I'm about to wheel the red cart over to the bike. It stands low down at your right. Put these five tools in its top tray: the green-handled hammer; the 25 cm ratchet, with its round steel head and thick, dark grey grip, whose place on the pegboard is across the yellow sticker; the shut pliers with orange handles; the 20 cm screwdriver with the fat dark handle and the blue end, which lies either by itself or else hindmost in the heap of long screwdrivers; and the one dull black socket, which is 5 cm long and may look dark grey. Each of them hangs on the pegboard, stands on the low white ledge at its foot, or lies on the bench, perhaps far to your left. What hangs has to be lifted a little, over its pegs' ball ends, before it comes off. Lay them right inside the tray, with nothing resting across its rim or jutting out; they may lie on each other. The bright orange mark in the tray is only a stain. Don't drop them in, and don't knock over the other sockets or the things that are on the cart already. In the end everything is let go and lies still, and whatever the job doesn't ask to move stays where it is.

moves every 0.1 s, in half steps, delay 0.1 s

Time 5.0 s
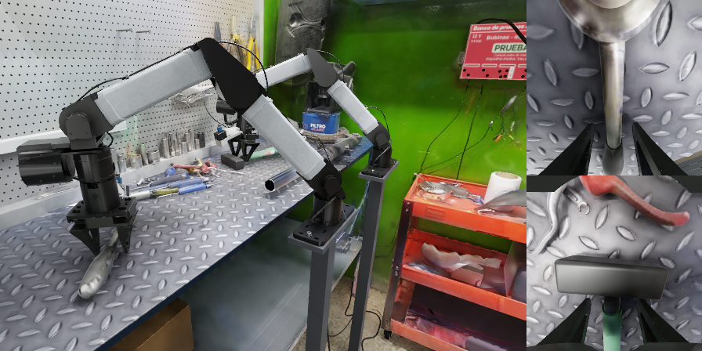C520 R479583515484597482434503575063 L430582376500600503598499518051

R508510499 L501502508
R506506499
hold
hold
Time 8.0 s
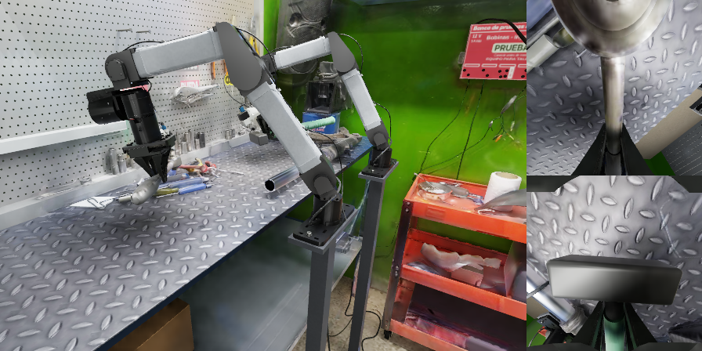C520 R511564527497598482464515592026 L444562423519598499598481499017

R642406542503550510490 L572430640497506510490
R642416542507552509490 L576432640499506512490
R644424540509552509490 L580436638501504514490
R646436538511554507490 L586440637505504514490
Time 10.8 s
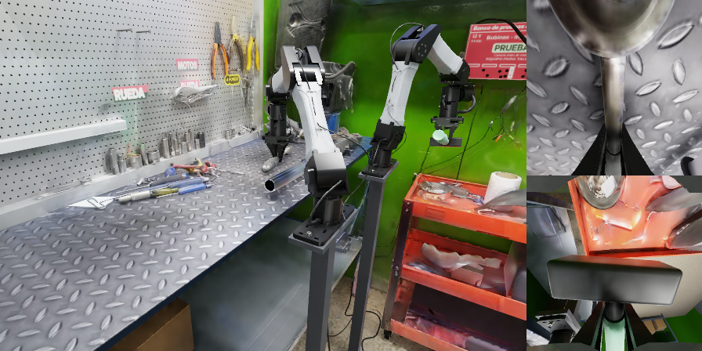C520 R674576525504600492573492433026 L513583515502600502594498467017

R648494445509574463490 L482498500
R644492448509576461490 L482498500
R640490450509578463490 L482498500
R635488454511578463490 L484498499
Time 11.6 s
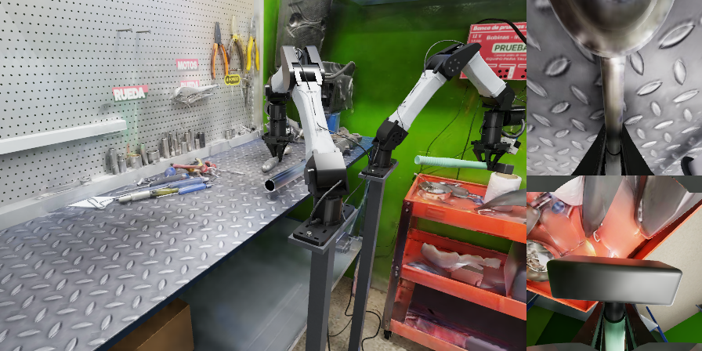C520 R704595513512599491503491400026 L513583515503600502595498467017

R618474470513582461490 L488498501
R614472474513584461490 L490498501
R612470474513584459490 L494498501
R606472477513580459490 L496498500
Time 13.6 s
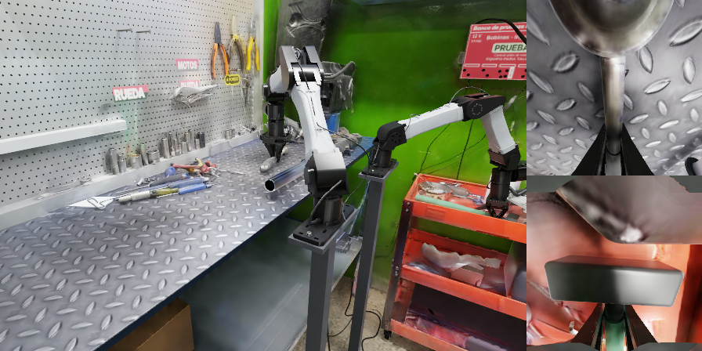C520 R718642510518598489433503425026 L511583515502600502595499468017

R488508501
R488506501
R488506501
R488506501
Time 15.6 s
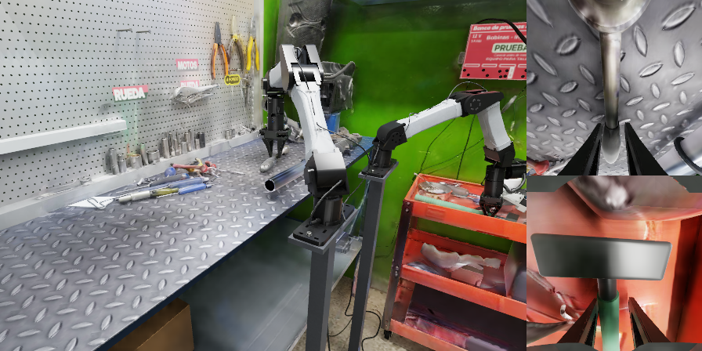C520 R711635513512598487434498425042 L509575512501600496596498473031

R506318520501486484500 L441430493510444503500
R474336542503474488500 L435442486508432503500
R441356559503464492500 L432448482508426503500
R418370573505456494500 L430450480508424505500
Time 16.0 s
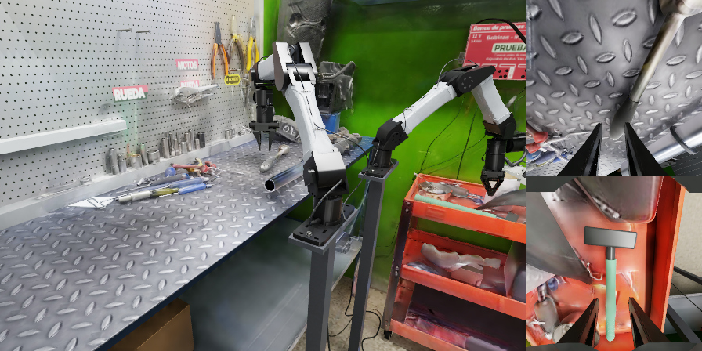C520 R706611517516598488440500420042 L499570507501600494600499504031

R407376580507452493500 L430448478508422505500
R403376581509450491500 L430448476511422507509
R398380579511448491500 L430448476511422507509
R394384577513448489500 L431450472509422507509
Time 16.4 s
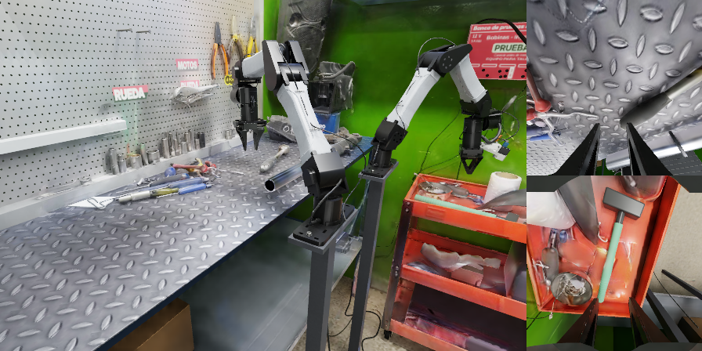C520 R685592531519598496465503406042 L485567500502600493588502547041

R390392578515446489500 L431454472509422507505
R384396576517446487500 L431454472509420507500
R382400576519446486500 L433454472509420507500
R378404573519446484500 L433456470509420509500
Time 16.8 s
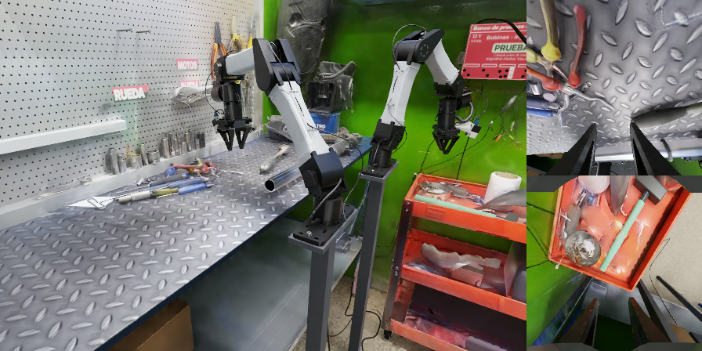C520 R667579542523597506490509401042 L475564494502600492566504575044

R376408571521446484500 L433460470509422509500
R371412567523444484511 L435462467509422507500
R369414563525446486511 L433462466509422509500
R364414556527444486513 L435468465507422507500
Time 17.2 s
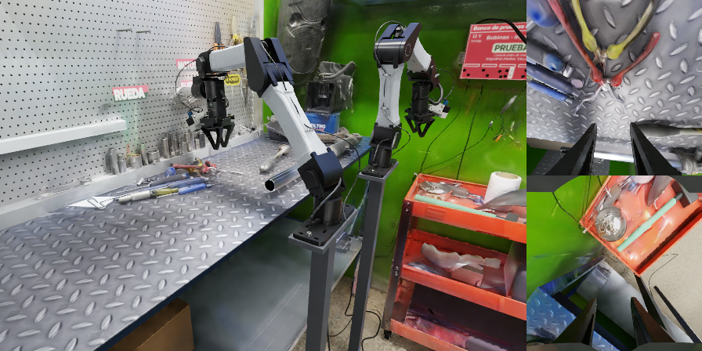C520 R646565554526594523522518404052 L463561486501600493531506595044

R364416550529446487508 L437472465507420507500
R361416542533446489500 L435478467507420507500
R361416536533448491500 L437490463504420506500
R360418526536446493500 L435496463504422504500
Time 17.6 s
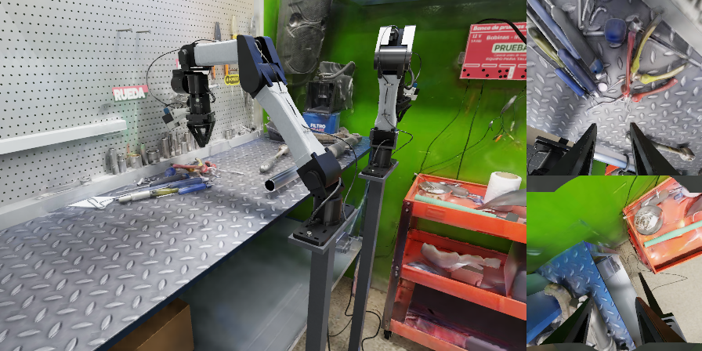C520 R622552563520586546555529422060 L452556478498600496490504599044

R363414522536446493500 L435506465504422502500
R369408515538448493500 L441518469504426500500
R373402515540448493500 L445526473504430500500
R375392515544450494500 L458534483504446500500
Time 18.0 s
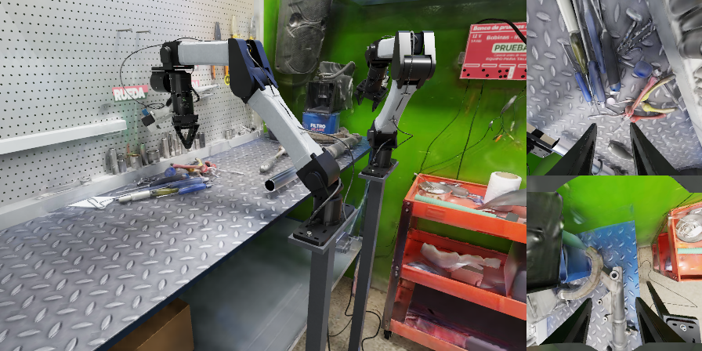C520 R597542566502578563579537452060 L441557470498600496453503588044

R375386517548450496500 L467540493504458500500
R373384513548452498500 L482540504504474500500
R372386509546452500500 L498544504501486494500
R372386505546454500500 L506534503499492492500
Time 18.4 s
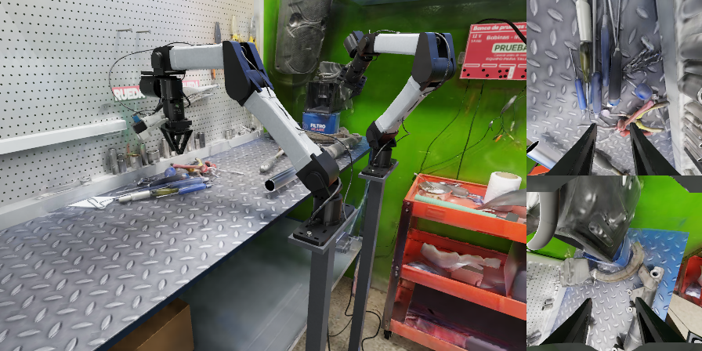C520 R572528569479562576590543490060 L436561468496600496439501579044

R372390503544456498500 L504520506502496496500
R371396495544456496500 L503516506
R371398493544458496500 L504514504
R370398485546458496500 L503506506
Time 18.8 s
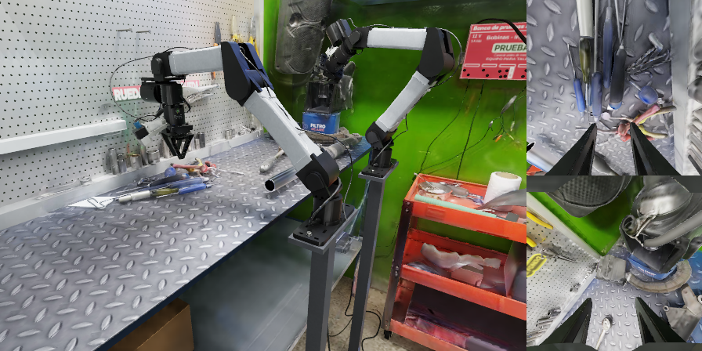C520 R546516568456546577587543524060 L437563468497600496438502579044

R370394483548460498500 L503504506
R370398477548462498500 L501502506
R371402473550464496500 L500502504
R371404469550466496500 L498502504
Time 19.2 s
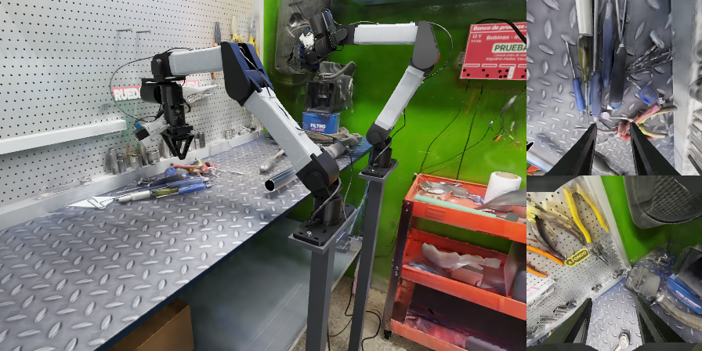C520 R520504565438528573577535553060 L437564468498600497438501578044

R369404467552466498500 L498502502
R368406463554468497500
R368410459554468497500
R373416465552472500500
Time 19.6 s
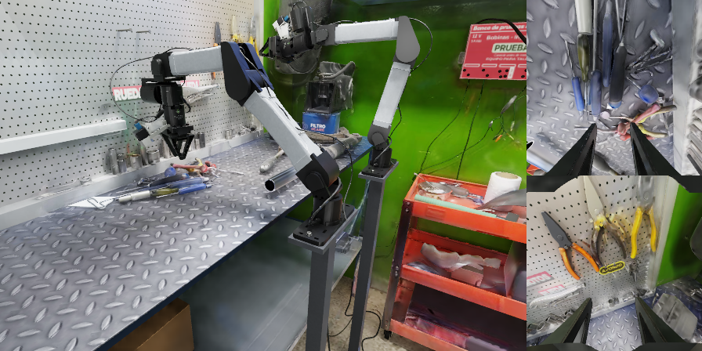C520 R494494559424511564564520574060 L437564468498600497438501578044

R375420473550474502500
R395434487540480501500
R411442494532484499500
R444448501522488502500
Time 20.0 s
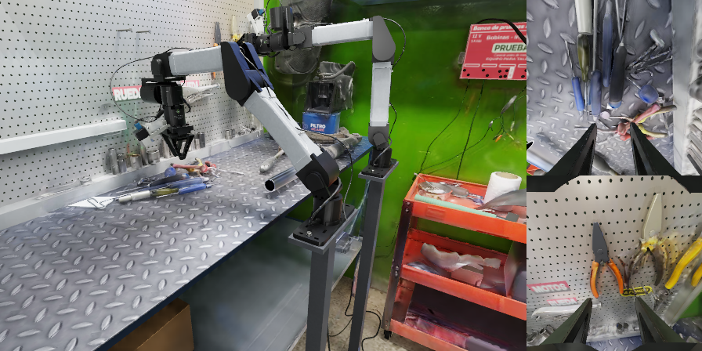C520 R474489558418502557557505582060 L437564468498600497438501578044

R466448503517492507500
R488450501513494507500
R498452500509496507500
R504456498509496507500
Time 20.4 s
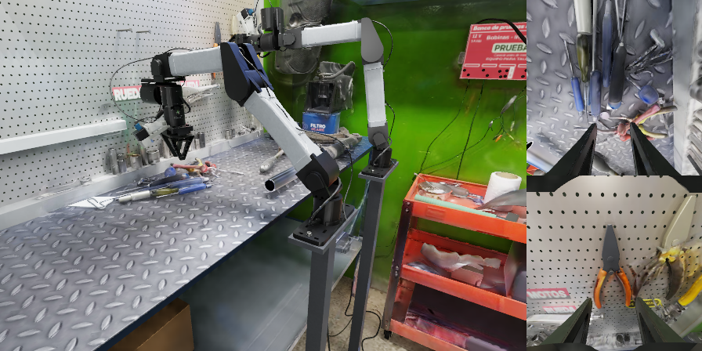C520 R469488558416500555555501584060 L437564468498600497438501578044

R506458499507496507500
R506460499506496505500
R506460499506496505500
R504466498506498505500
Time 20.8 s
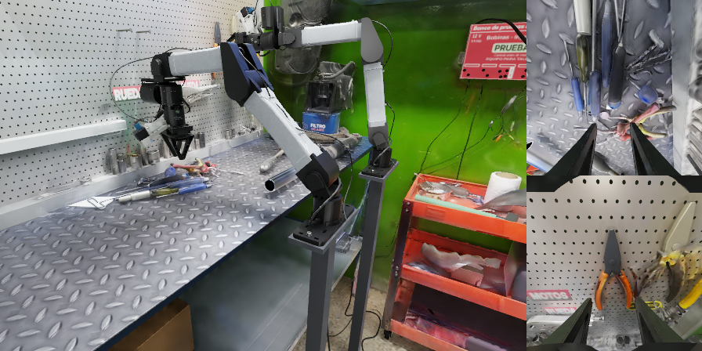C520 R468485558415497553553501585060 L437564468498600497438501578044

R504480498
R504486500
R504488500
R504488500
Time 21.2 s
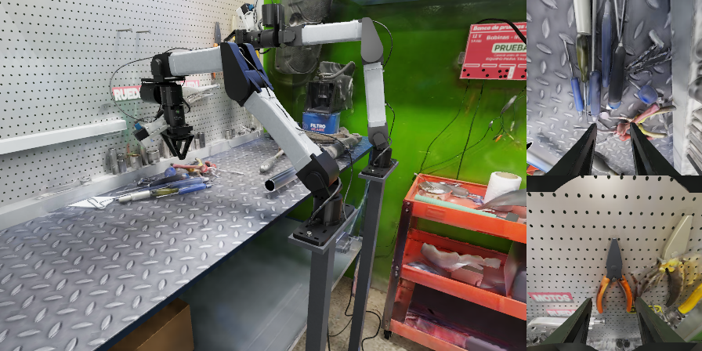C520 R468484557415496553553500585060 L437564468498600497438501578044

R504492500
R504494500
R504494500
R504494500
R504496500
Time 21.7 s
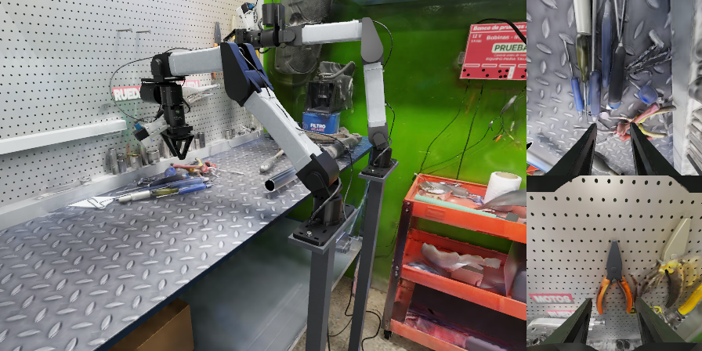C520 R468483557415496553553500585060 L437564468498600497438501578044

R504496500
R504496500
R504496500
R504496500
R504496500
R504496500
R502496500
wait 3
R491496507 L500510500500506500500
R481490516 L498518500500510500500
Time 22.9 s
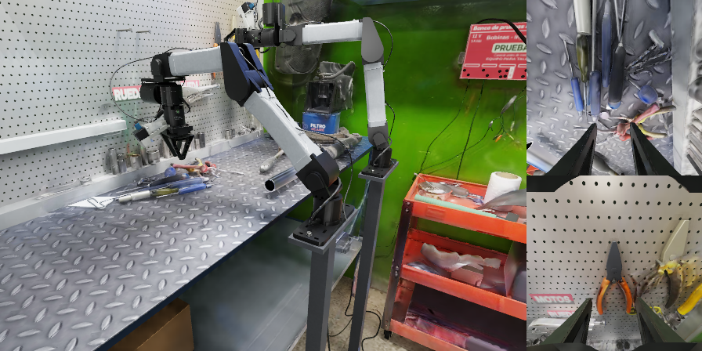C520 R469482557415495553553500585060 L437564469498600497438501578044

R459490532500498500500 L498532500498516498500
R432510546 L504546496496520494500
R418546551497498488500 L509554493495516492500
R419564543497496486500 L513556491495512492500
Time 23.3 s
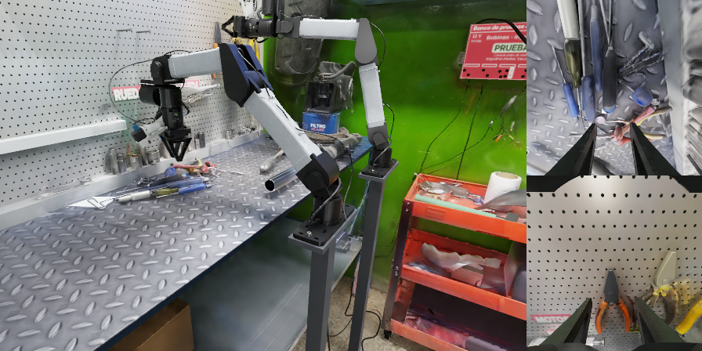C520 R462474563416490553553501585060 L435568470496600499443499582044

R438558531497496488500 L513550491496506494500
R456544522497498490500 L513546491496504494500
R469538515497498492500 L513542491496504494500
R475540512497498492500 L513540491497504494500
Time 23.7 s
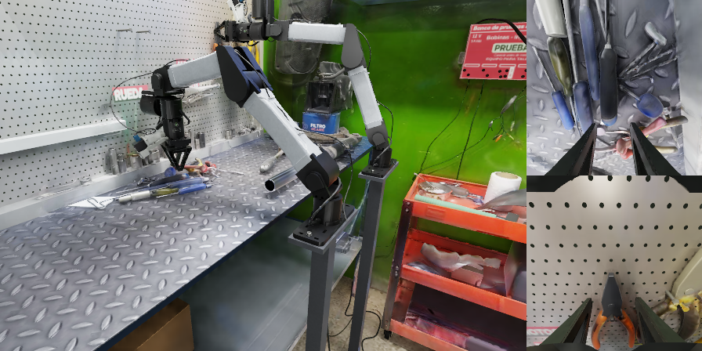C520 R459475565415490552552501585060 L435574470496600499444499583044

R475546512497500490500 L513542491497504494500
R475548512497500490500 L515542491496504494500
R475548514497500490500 L515540491496502494500
R475550514497500488500 L515538491496502494500
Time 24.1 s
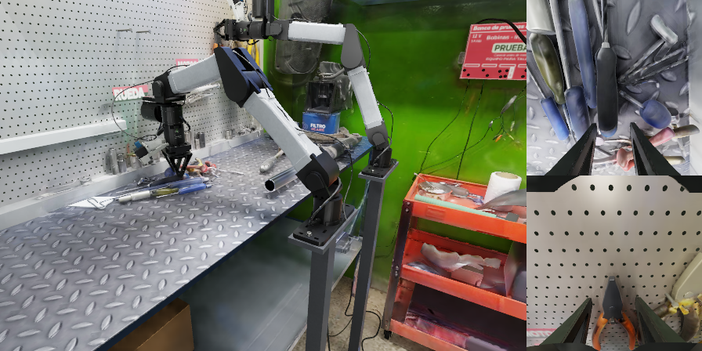C520 R458476565415491552552501586060 L435578470496600499444499583044

R479546512497500490500 L515534491496502494500
R489528507499500494500 L515532491496502494500
R496506502 L513528493497502494500
L515524493497502494500
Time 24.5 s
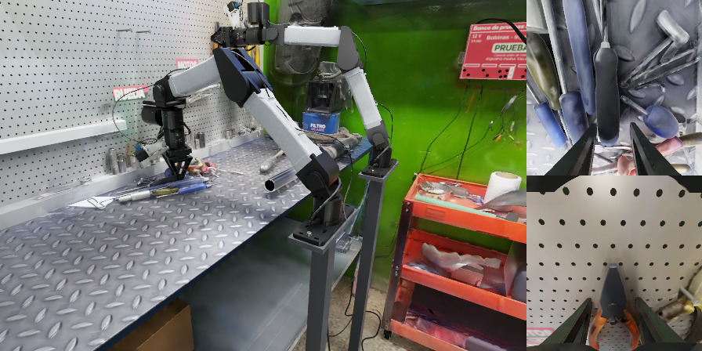C520 R455481566415495552552500585060 L435580469496600498444499583044

L515518493497502494500
L515518493497502494500
L515516493497502494500
L515516493497502494500
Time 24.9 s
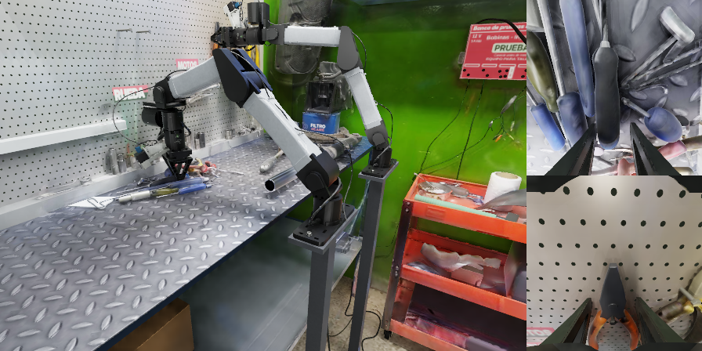C520 R455481566415495552552499586060 L435582469497600497444500583044

L512510495
L506504497
hold
hold
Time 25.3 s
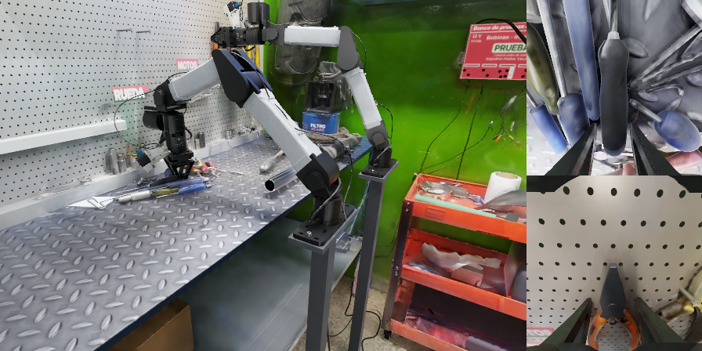C520 R455481566415495552552499586060 L437583468498600497445502583044

hold
hold
hold
R500500500500500500460 L500498500500500500468
R500500500500500500460 L498498500500500500468
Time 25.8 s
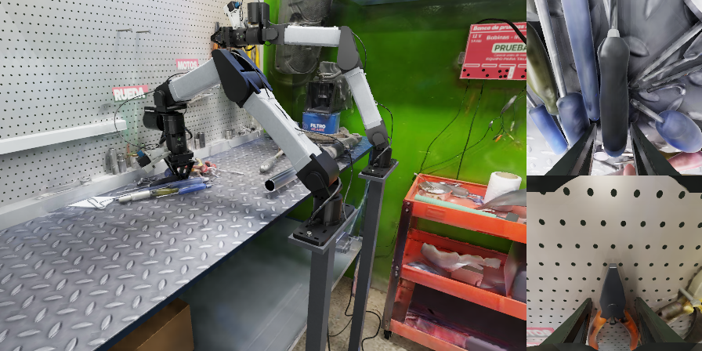C520 R455481566415495552552499586039 L437583468499600497445502584028

R500500500500500500474 L498498500500500500485
R502500502500502500484 L498498500500500500485
R502500502500502500484 L498498500500500500485
R502500502500502500484
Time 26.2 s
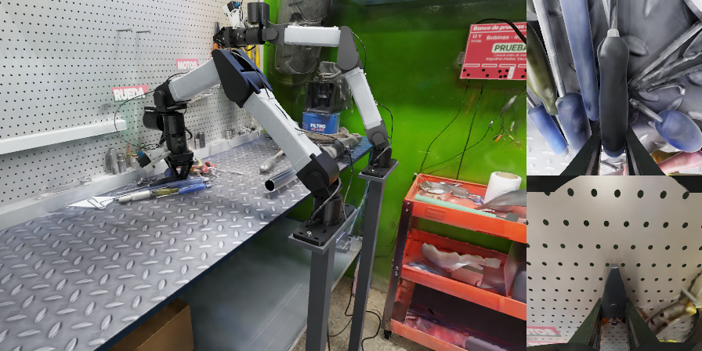C520 R455481566414495551551499586030 L437583469499600497445502584028

hold
L496498500
L496498502
L496498502
R502494502 L496490502
R504488500 L496482502
R506472499500502504490 L496458502
R510454499501502506490 L496436504502500504490
R514432497503502510490 L508418517508500505490
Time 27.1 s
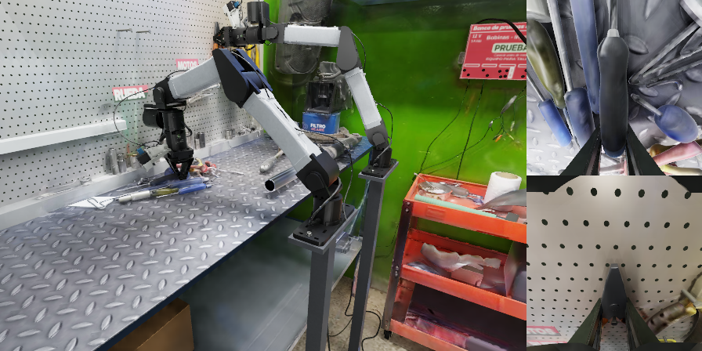C520 R455480566414497551551499586030 L437578468501600496445504584028

R520410494503500514490 L520408528513500507490
R529398487506500518490 L551402556525504508490
R539394483506498520490 L571390580537506511490
R550412476506498518490 L603390600549516506490
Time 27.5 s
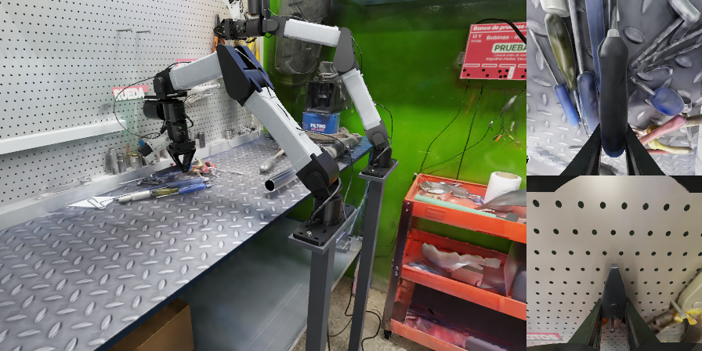C520 R457472566415494552552500585030 L442570472500600502446498584028

R559422467505498516490 L623408604556524497490
R578432455503498514490 L628428589558532493490
R596428446503498516490 L629436573559540491490
R616442452497500512490 L626436560560548493490
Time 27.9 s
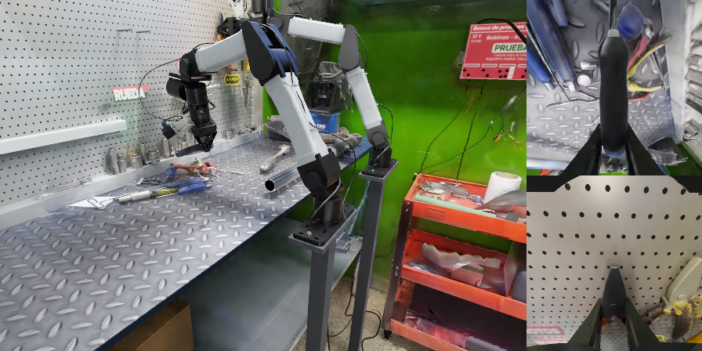C520 R462473565415495553553499585030 L458560486502596530458474587028

R625462457491502507490 L623434554560554497490
R638488474476506502490 L620434546560558501490
R650510493466510499490 L620436542558560503490
R663516502458514502490 L619438534559562507490
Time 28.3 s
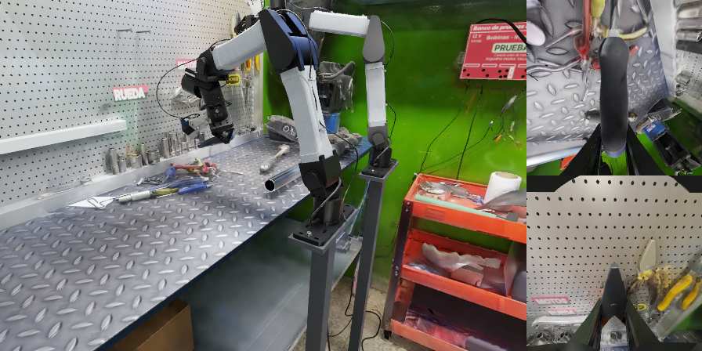C520 R481477561418507556556503583030 L473554491513584552480451584028

R673512507454516506490 L619438530559564509490
R674508497453516510490 L618436524559566509490
R670508487453516514490 L616436520559568511490
R661518480455518516490 L606440517555562511490
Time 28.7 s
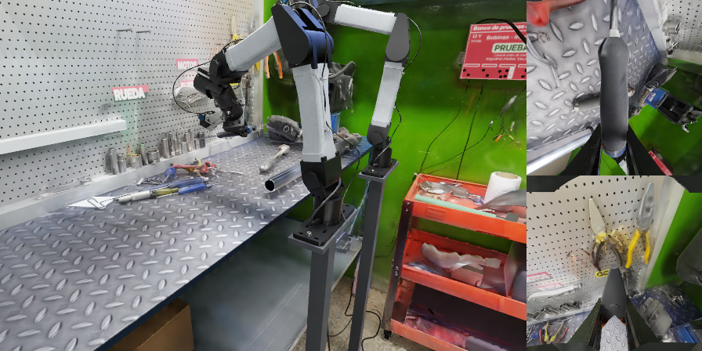C520 R515486565430530565571519568030 L490549495530569566508429570028

R655532477455520514490 L598442514553556512490
R648544475453524512490 L579448509543544510490
R644550474453528512490 L565454505537534507490
R640554472455532514490 L548462502527522506490
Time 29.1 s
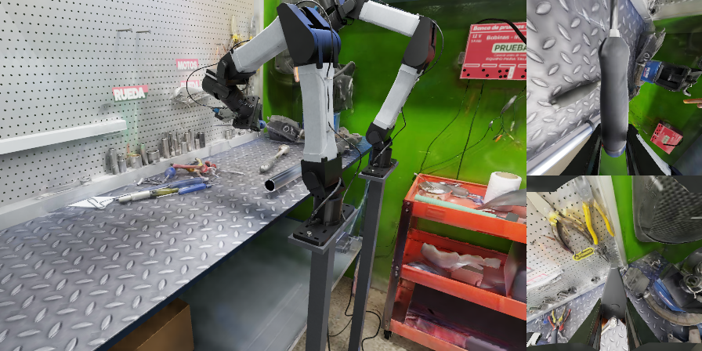C520 R543495565444548568583532546030 L498545496540559570523419555028

R638560468457536514490 L536470501520514502490
R630566467459540514490 L532472501514510501490
R624570467459544514490 L530474499512510501490
R614574468459546512490 L528474500512508501490
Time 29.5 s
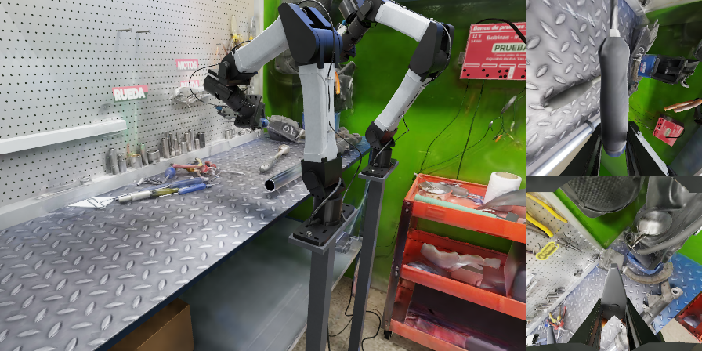C520 R569508562465564568592539511030 L499544496541557571525418552028

R608576471461550511490 L528474500512508501490
R600576473463550513490 L522478498510506499490
R596578476463552513490 L514486499506504499490
R592580478465552515490 L506496499
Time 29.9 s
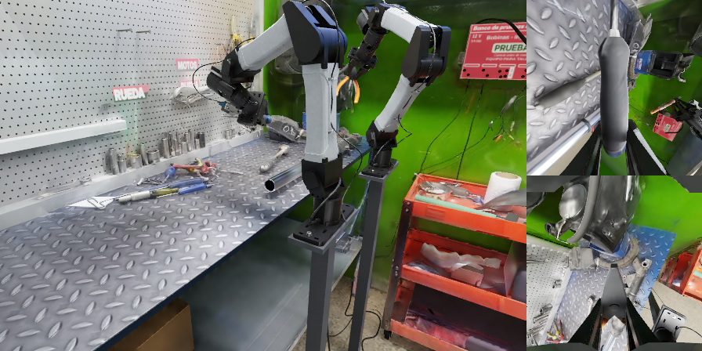C520 R588519559484577562589538476030 L501541496543554572526416547028

R589582480465552515490
R589586482465552517490
R591590484465552517490
R593596480465552517490
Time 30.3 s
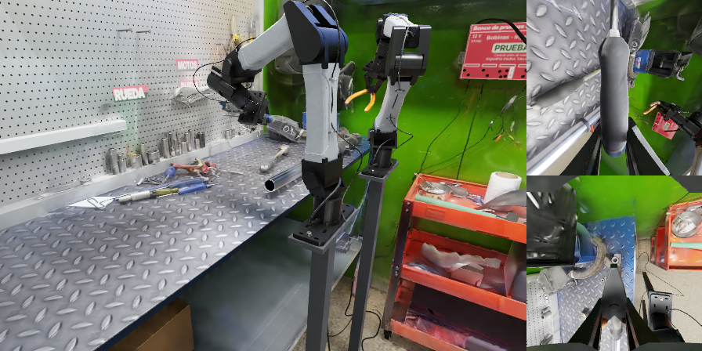C520 R608532557501588548572533439030 L502541496544554572526416547028

R594596478467552519490
R600598475471552519490
R604600471473554518490
R603606459475552518490
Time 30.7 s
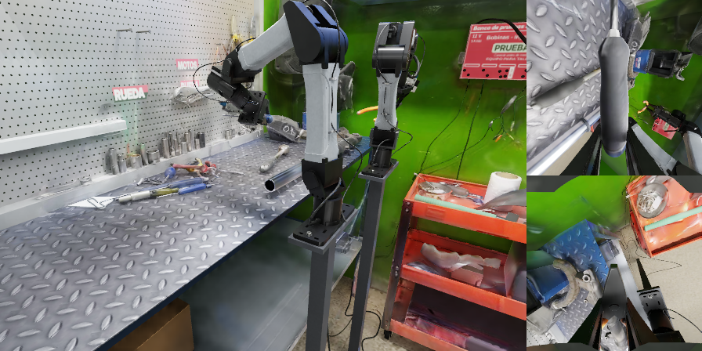C520 R628548554508595529543523413030 L502541496544554572526416547028

R600606451477554518490
R595608442479554518490
R593610438481554516490
R587612432485556515490
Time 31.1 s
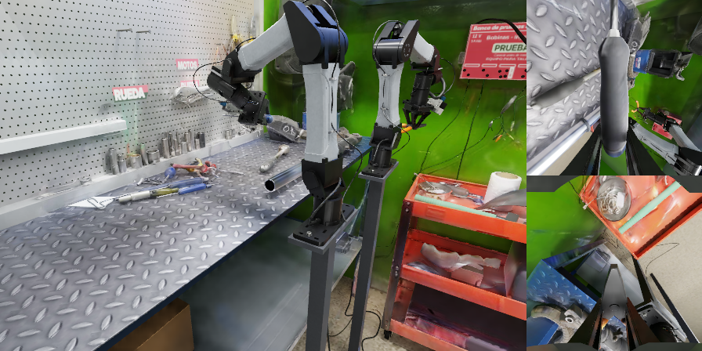C520 R648566546508598515512514402030 L502541496544554572526416547028

R582614429487558513490
R574614425489558513490
R570614424489558513490
R565616420491558511490
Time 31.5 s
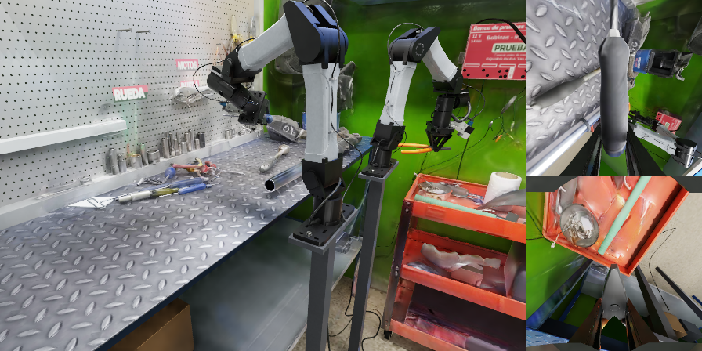C520 R668588533508600505476507403030 L502541496544554572526416547028

R566614422493560509490
R560608433496554504490
R557604443498548500490
R541602464500534500490
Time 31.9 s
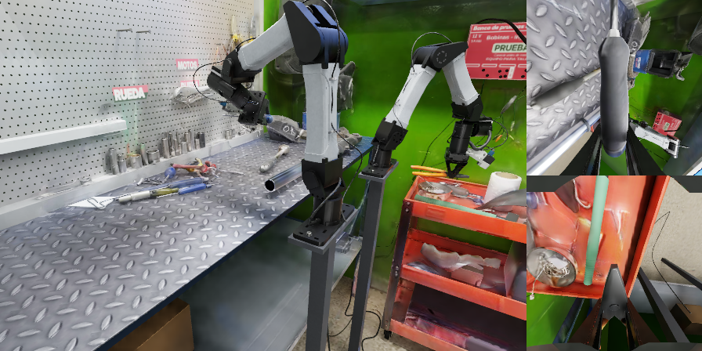C520 R678607521507600500452503412030 L502541496544554572526416547028

R524602478500524502490
R505602494502514504490
R498602500502508502490
R496592504502506502490
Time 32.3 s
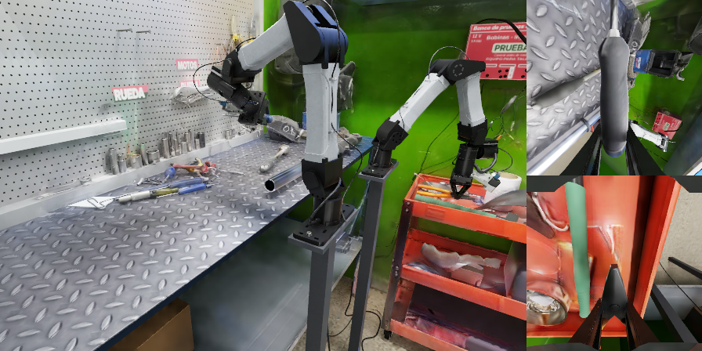C520 R681626518508600498445503417030 L502541496543554572526416547028

R494582504502504504490
R494564504
R497552506
R493538509
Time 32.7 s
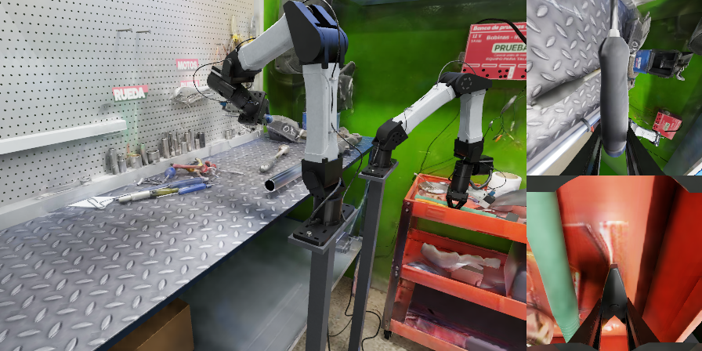C520 R680640518507600498444502417030 L502541496543554572526416547028

R491530511502502502490
R489518513
R491510513502500504490
R493506511
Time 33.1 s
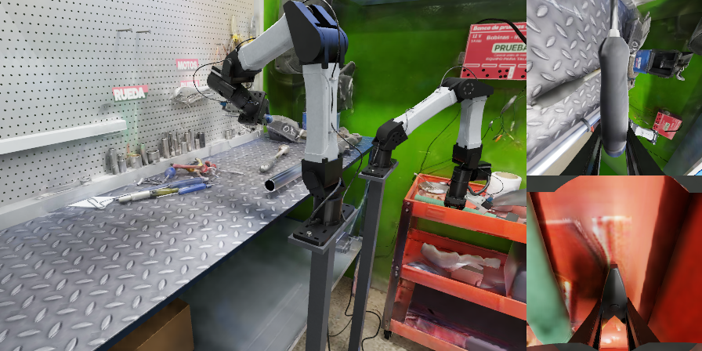C520 R680642518506600498444502417030 L502541496543554572526416547028

R493506511
R493506509
R491504509
R491504507
R493504507
R493504507
R493504507
R493504507502500502517
